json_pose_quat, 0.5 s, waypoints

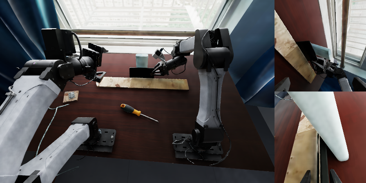R 385 -38 43, -19 88 -42, 91 0 -41, 29. L 267 183 233, 76 -31 -57, 53 -22 82, 94. Camera -86 2 568, 53 7 -84, 7 -100 -4
{"right": {"position": [0.385, -0.038, 0.043], "rotation": [0.484, -0.669, -0.515, -0.230], "gripper": 0.029}, "left": {"position": [0.267, 0.183, 0.233], "rotation": [0.383, 0.739, 0.491, 0.257], "gripper": 0.094}}

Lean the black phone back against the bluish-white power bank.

{"right": {"position": [0.378, -0.084, 0.064], "rotation": [0.452, -0.675, -0.524, -0.257], "gripper": 0.030}, "left": {"gripper": 0.095}}
